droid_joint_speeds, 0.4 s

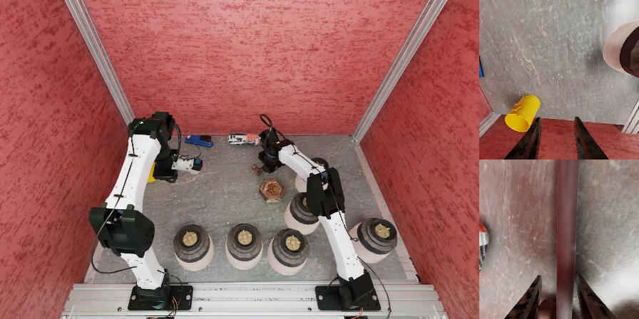R joints 24 146 128 -48 8 78, 544 -83 22, 42 4 -91, -75 -54 -37, 43. L joints -4 100 110 -92 0 87, 332 280 230, 11 -1 -99, -99 0 -11, 40. Camera -116 59 882, 62 -1 -78, 0 -100 1

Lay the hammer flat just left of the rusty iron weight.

[0.00, 0.01, 0.01, -0.01, 0.00, 0.00, 0.55, 0.00, 0.00, 0.00, 0.00, 0.00, 0.00, 0.57]
